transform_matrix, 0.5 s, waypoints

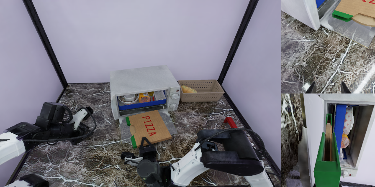R 208 7 74, 98 15 -9, 9 3 100, 15. L 232 253 127, 50 -50 -71, -71 -70 0, 34. Camera -159 22 684, 75 0 -66, -2 -100 -2
right matrix: -0.155 0.087 0.984 0.208 0.988 0.032 0.153 0.007 -0.018 0.996 -0.091 0.074; gripper: 0.015
left matrix: 0.500 -0.710 0.496 0.232 -0.502 -0.704 -0.502 0.253 0.706 0.002 -0.708 0.127; gripper: 0.034

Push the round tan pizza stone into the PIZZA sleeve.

right matrix: -0.157 0.086 0.984 0.233 0.988 0.025 0.155 0.010 -0.011 0.996 -0.089 0.074; gripper: 0.000
left matrix: 0.508 -0.708 0.490 0.232 -0.501 -0.706 -0.501 0.253 0.700 0.009 -0.714 0.127
